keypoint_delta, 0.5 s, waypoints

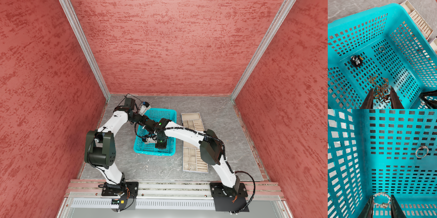R -17 810 358, -5 100 2, 6 -2 100, 27. L -101 742 503, 63 73 28, 68 -35 -64, 25. Camera 880, 0 77 63, 100 0 0

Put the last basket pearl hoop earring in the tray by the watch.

R589410441450495530454488521 L666486497455522548448510523
